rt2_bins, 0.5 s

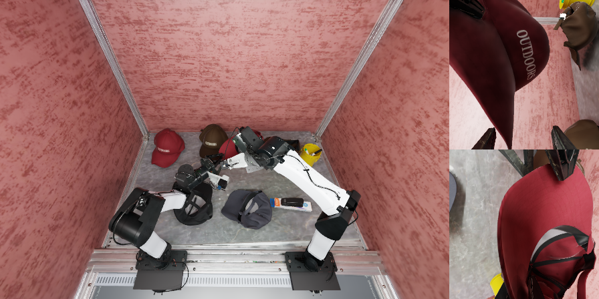R 327 -35 295, 58 9 -81, 76 30 58, 11. L 362 68 236, 65 -76 8, 3 -8 -100, 48. Camera -117 60 890, 63 -1 -77, 1 -100 1

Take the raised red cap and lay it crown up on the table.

0 129 127 128 128 128 128 255 140 115 130 128 128 129 239
